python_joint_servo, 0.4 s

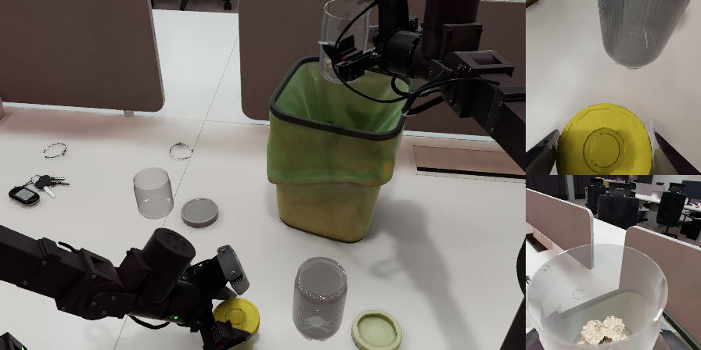R joints 13 92 91 -9 -29 -9, 469 -103 376, 71 68 -18, 70 -71 5, 70. L joints -51 76 22 13 7 9, 186 32 48, 35 -66 -66, -89 -46 0, 74. Camera -249 -62 701, 76 9 -64, 12 -99 0
right.servo_j([0.236, 1.598, 1.582, -0.148, -0.509, -0.161])
right.gripper.move(0.070)
left.servo_j([-0.890, 1.332, 0.391, 0.229, 0.120, 0.164])
left.gripper.move(0.074)

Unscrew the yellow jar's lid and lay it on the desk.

right.servo_j([0.132, 1.828, 1.931, -0.322, -0.552, -0.134])
right.gripper.move(0.049)
left.servo_j([-0.890, 1.495, 0.342, 0.447, 0.112, 0.147])
left.gripper.move(0.088)
